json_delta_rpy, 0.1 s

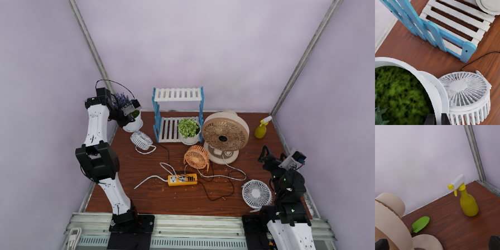R 237 -333 259, 98 -17 -5, -17 -89 -41, 93. L 445 343 243, 44 -39 -81, -83 -53 -19, 7. Camera -134 41 883, 65 1 -76, 0 -100 -1

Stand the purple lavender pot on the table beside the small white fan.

{"left": {"position": {"x": 8.5, "y": 6.0, "z": -9.3}, "rotation": {"roll": 0.1, "pitch": 0.3, "yaw": 0.8}, "grip": 0.00}}
